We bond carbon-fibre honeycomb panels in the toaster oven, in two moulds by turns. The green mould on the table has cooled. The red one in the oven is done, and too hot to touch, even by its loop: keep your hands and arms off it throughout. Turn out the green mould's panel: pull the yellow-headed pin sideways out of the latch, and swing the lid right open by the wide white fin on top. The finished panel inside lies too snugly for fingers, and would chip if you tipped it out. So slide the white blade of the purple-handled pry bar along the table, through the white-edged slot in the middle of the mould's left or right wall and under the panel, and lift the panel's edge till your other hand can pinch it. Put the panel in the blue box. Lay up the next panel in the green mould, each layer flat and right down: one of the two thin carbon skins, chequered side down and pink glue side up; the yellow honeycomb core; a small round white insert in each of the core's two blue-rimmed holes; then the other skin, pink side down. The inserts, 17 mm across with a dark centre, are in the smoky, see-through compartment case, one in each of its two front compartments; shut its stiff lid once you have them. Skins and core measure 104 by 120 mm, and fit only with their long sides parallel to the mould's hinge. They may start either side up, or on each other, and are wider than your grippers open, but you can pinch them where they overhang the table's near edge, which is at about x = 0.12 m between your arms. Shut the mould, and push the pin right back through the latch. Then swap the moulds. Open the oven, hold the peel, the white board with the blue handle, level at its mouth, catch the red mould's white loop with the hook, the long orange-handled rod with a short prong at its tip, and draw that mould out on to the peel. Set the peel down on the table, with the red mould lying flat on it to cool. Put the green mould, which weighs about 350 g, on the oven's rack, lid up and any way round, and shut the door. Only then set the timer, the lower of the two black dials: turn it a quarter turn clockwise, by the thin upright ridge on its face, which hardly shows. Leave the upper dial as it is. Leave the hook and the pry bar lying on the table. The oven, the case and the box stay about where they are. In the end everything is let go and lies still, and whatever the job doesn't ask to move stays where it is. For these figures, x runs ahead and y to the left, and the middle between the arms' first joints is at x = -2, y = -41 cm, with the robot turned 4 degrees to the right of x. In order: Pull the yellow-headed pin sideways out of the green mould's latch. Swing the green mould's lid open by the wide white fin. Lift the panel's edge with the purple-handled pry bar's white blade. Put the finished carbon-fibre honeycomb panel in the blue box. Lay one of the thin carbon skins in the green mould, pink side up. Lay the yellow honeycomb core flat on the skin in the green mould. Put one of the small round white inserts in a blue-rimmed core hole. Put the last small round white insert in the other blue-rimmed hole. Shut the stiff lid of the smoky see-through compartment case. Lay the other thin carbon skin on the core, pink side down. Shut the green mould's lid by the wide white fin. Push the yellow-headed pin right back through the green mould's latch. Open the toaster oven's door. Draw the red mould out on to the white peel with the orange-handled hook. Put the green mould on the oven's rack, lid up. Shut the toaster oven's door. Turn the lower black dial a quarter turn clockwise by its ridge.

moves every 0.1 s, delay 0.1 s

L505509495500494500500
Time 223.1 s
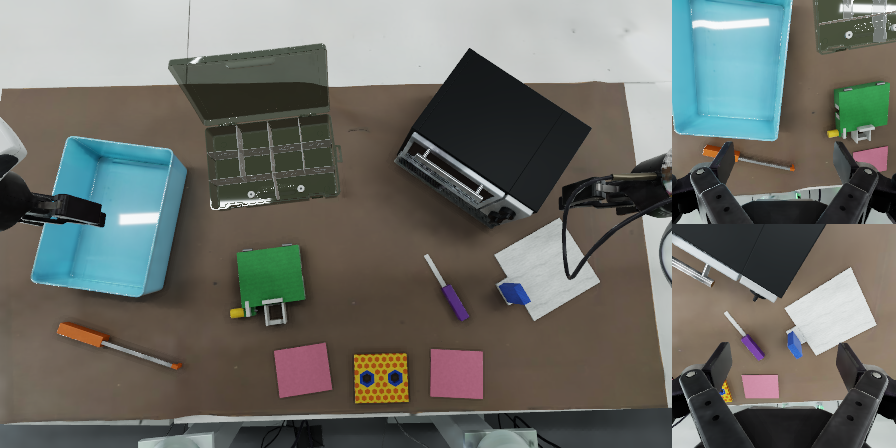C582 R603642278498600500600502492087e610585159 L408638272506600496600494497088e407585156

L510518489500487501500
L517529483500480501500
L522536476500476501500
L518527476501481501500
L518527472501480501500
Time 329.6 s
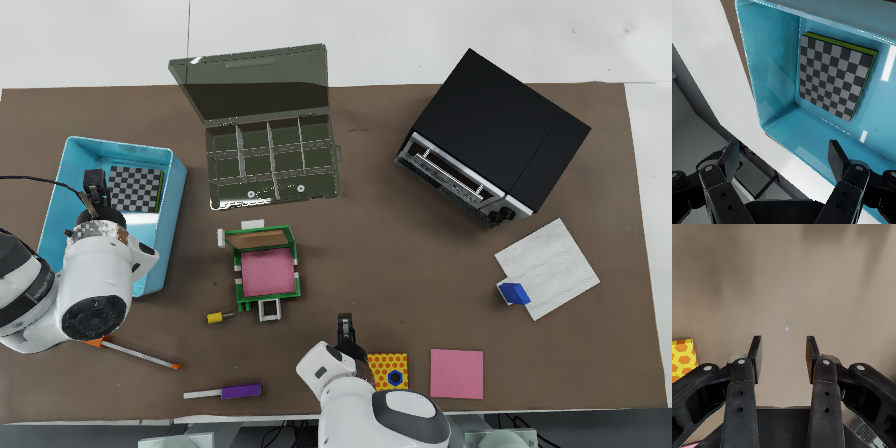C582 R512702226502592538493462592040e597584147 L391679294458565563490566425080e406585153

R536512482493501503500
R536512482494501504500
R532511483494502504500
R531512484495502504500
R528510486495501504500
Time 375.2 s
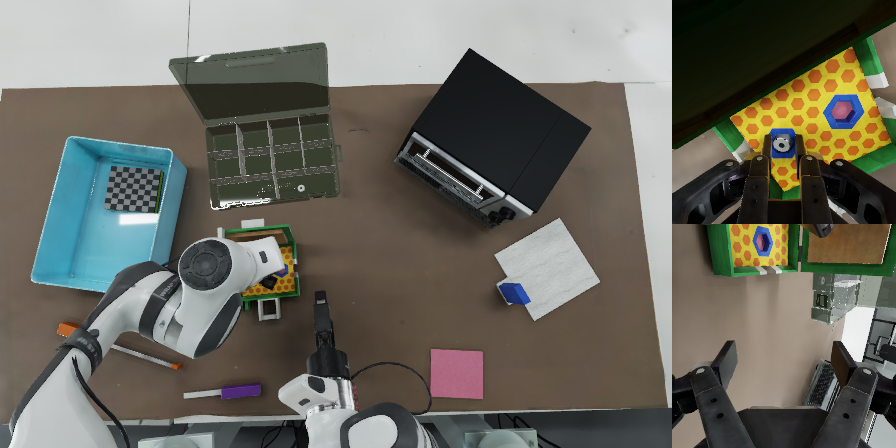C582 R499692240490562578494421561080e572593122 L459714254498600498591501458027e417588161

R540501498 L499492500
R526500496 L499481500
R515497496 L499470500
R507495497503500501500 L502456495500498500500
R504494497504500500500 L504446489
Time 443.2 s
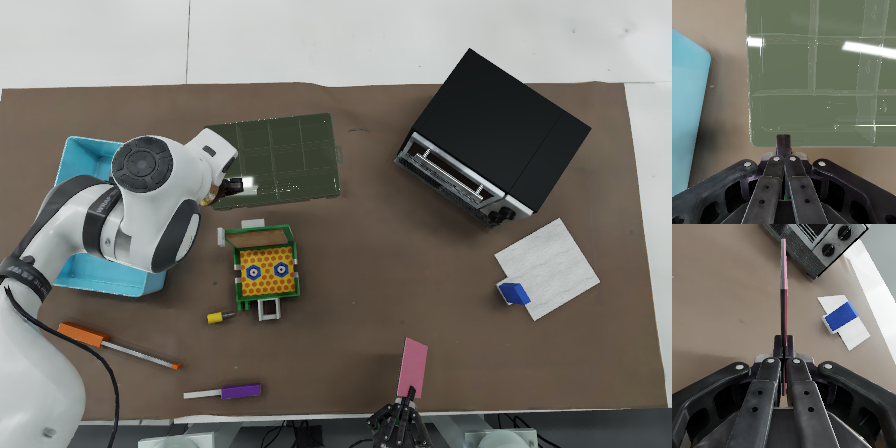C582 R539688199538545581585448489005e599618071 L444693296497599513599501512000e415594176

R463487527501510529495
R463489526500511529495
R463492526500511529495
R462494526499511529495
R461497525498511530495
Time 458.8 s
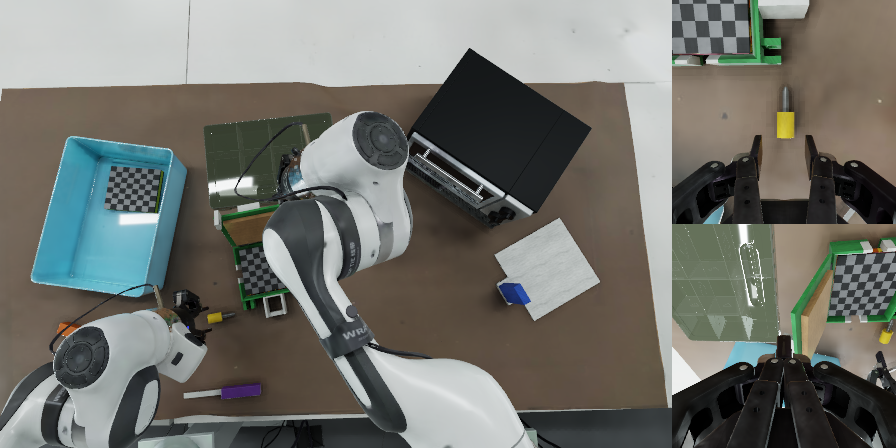C582 R476674289455589502511507401000e561615181 L435705228509600501518500402041e407584125

R490514515500496499500
R492513511500496499500
R493512508499496500500
R494512507499496500500
R495511507499497500500
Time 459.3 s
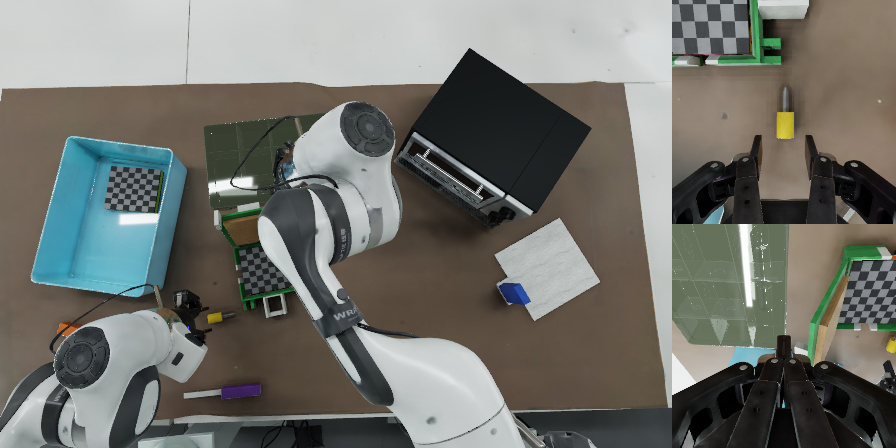C582 R474678293456590501514508401000e559621186 L435705228509600501518500402041e407584125

R496510507
R496509505
R496507504
R496506504
R497505505
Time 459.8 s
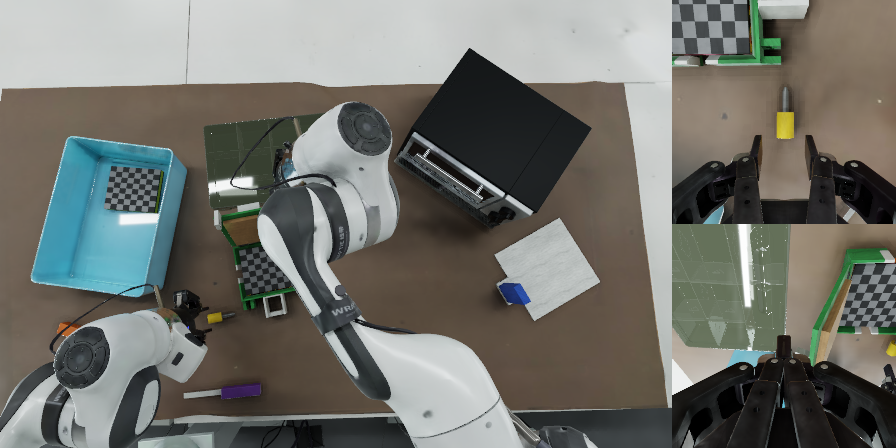C582 R474679293457590500515508401000e559623187 L435705228509600501518500402041e407584125

R497505505
R497505505
R497504505
R496501504
R495497503
R495494501
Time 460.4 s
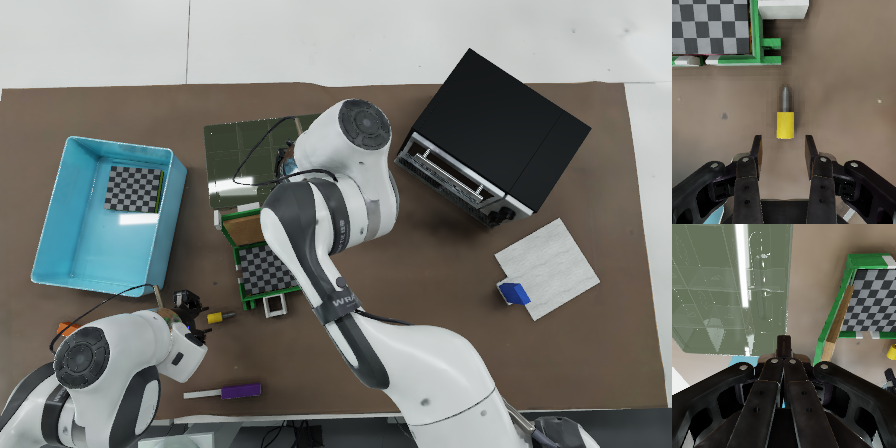C582 R474682294457590499516506401000e559625189 L435705228509600501518500402041e407584125

R497494499
R499495499
R501498499
R502500499
R502500499
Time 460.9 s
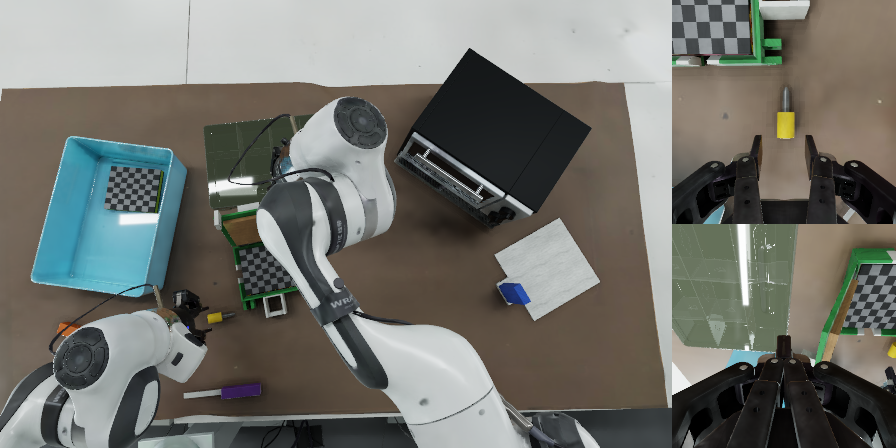C582 R473681294456590499517507402000e559626190 L435705228509600501518500402041e407584124

R502500499
R502500499
R501500498
R501500498
R501500498
R501500498
R501500498
R501499498
R500499498
R500498498
R500498498
R499499498
hold
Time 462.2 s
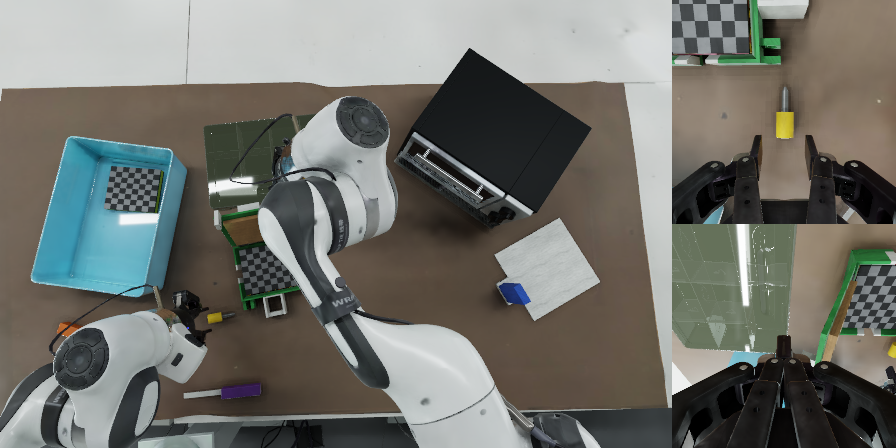C582 R473681294456590499516507402000e559626189 L435705228509600501518500402041e407584124

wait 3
R501500502
R501500502
R501500502
R497507502 L500506500
R494513502 L501512500
R490522502 L503522500
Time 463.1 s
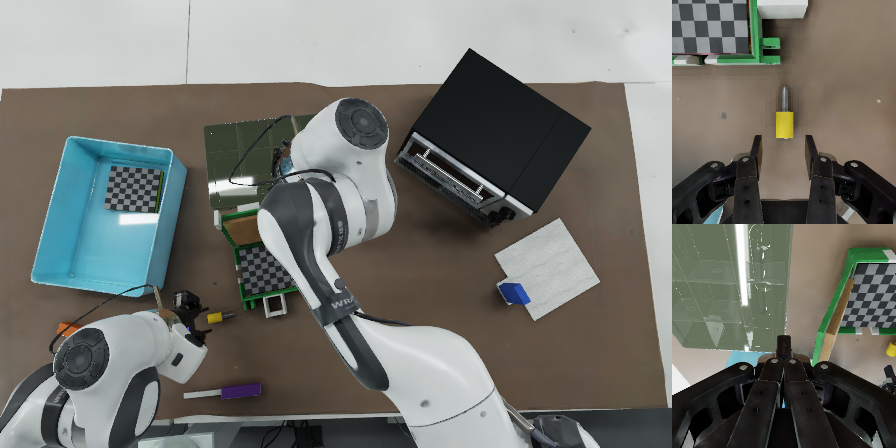C582 R473681293456590498516506402000e559626189 L435706227509600501518499402041e407583125

R485529503 L504530502
R486526504 L506535504
R488519504 L508537505
R493507496 L508529506
R496497487 L508520506
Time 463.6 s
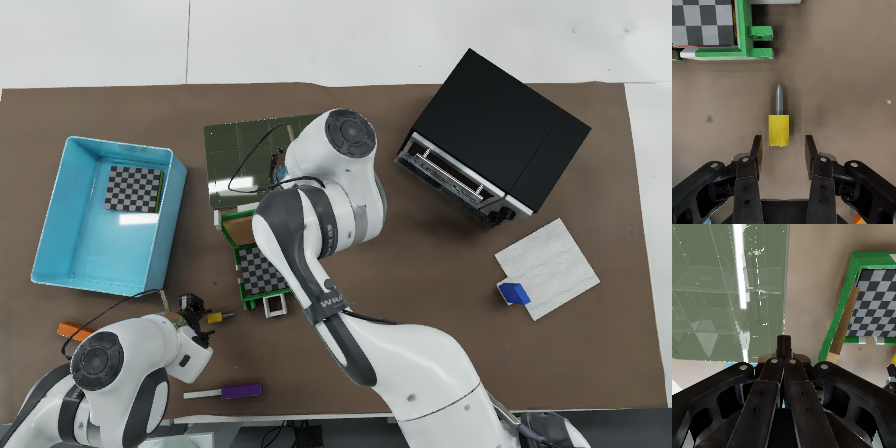C582 R471688293458591499516506402000e557626187 L435715226508600502518500402041e408583128

R500491474 L508512506
R504486463 L508506506
R508487454 L508504506
R512491449 L508504506
R515499447 L507505506
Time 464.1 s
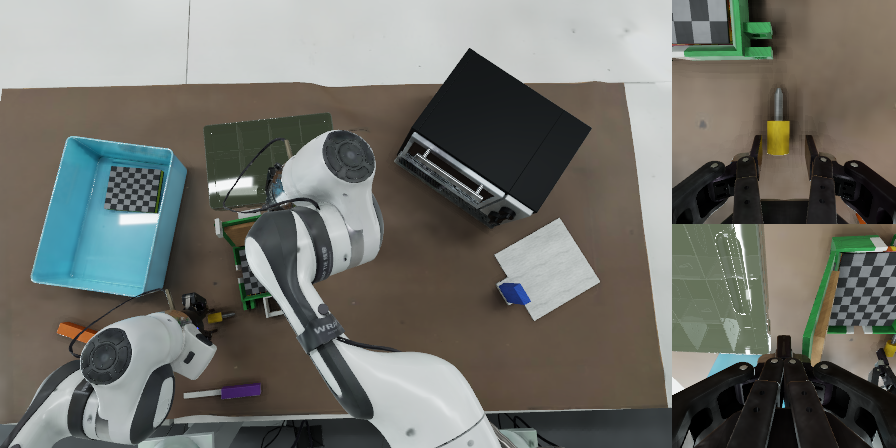C582 R470684283456590500514506401000e557617178 L435716227508600502518500402041e409583132

R517505447501497499500 L505505505
R517511448501497499500 L503503504
R517514450501497499500 L501501504
R516519453502496499500 L500500503
R515523456502496499500 L499499501
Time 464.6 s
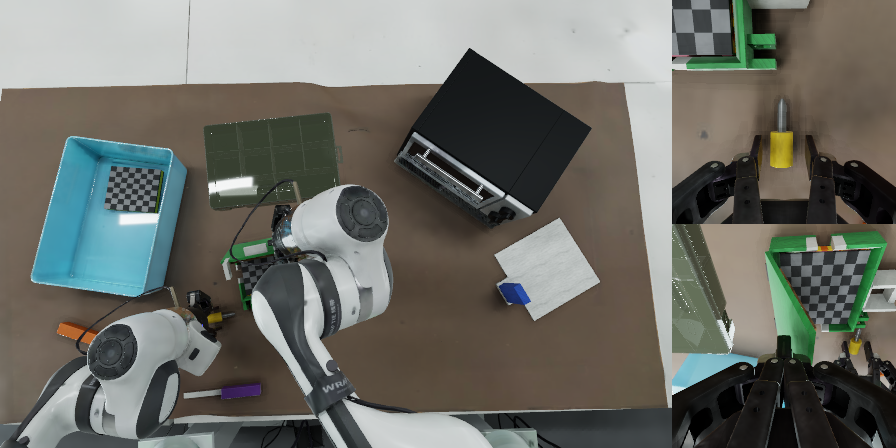C582 R473686266456590499513505401000e560605165 L437718228509600501519500402041e409583134

R513527460502496499500e509483473 L498499499
R512531464502496499500e506488477 L498499499
R509532472503497500500 L499499498
R505530480503497501500 L499499498
R503525486503497501500 L499499498
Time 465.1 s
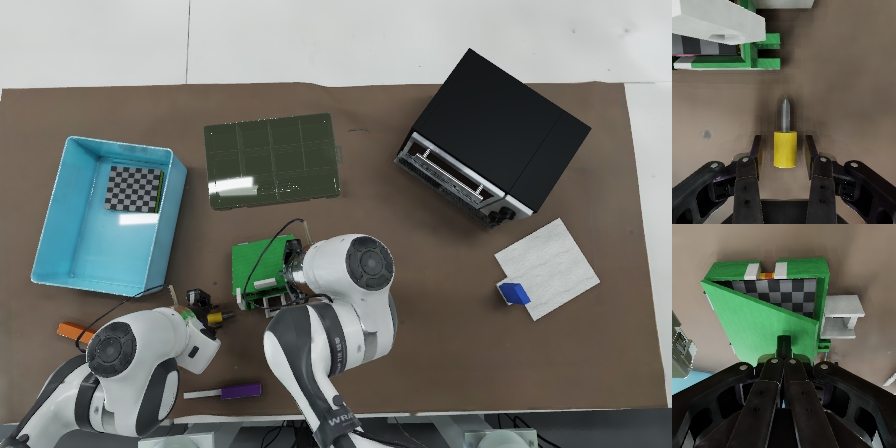C582 R478699251457590498514505401000e563600157 L437718228509600501519500402041e409583135

R501515493502497501500 L499499498
R498511497502498502500 L499499498
R495509499502498502500 L500499498
R494510500503497502500 L500499498
R494511500503497502500 L500499498
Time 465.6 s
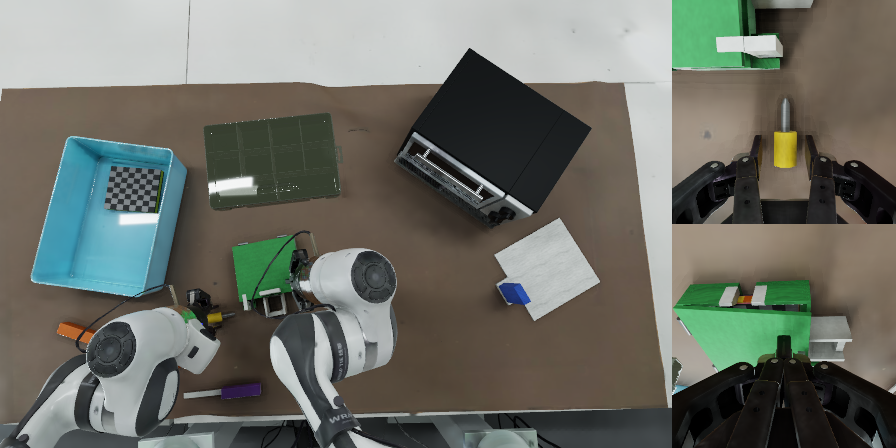C582 R480705249458591498514504401000e562600155 L437718228509600501518500402041e409583135

R493509501503497502500 L499499498
R493510502503497502500 L499499498
R493510503503497501500 L499499498
R493510504503497501500 L499499498
R493509505503497501500 L499499498
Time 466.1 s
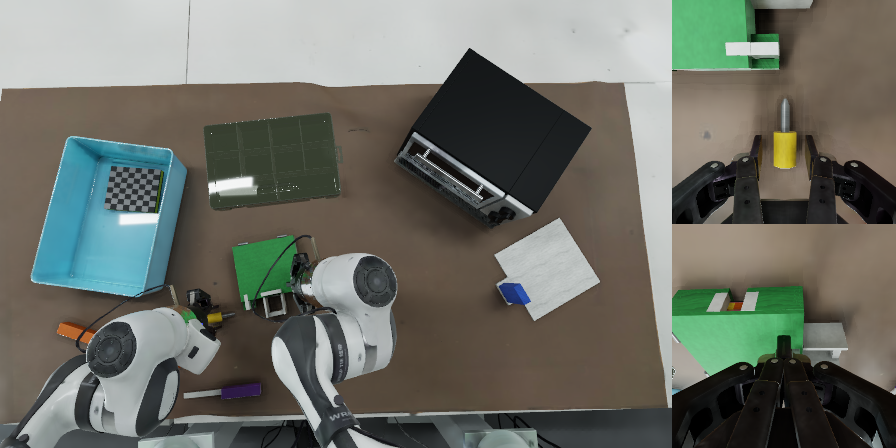C582 R480707247457590498514504401000e562600155 L437718228509600501518500402041e409583135

R493508506503498501500 L499498498
R493507507503498501500 L500498499
R493506508503498501500
R493505508503497501500
R493505508503497501500
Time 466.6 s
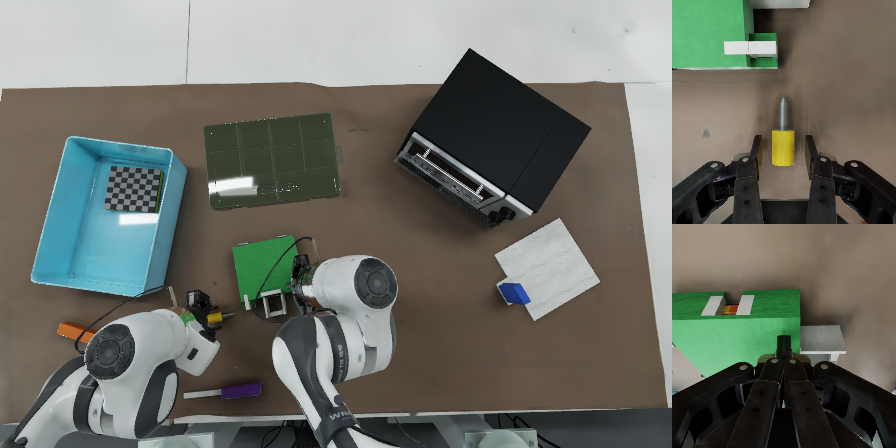C582 R480708246457590498514504401000e562600155 L437717228509600502518500402041e409583134

R493505508503497500500
R494505508503498500500
R494504508
R495502507
R496500505
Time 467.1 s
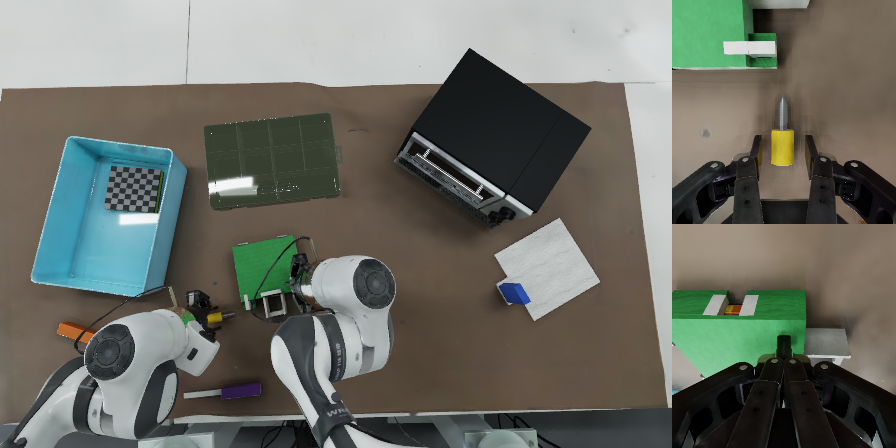C582 R479709248456590499516507402000e561601155 L437717228509600501518500402041e409583134

R498500503
hold
hold
R501500498
R501500498
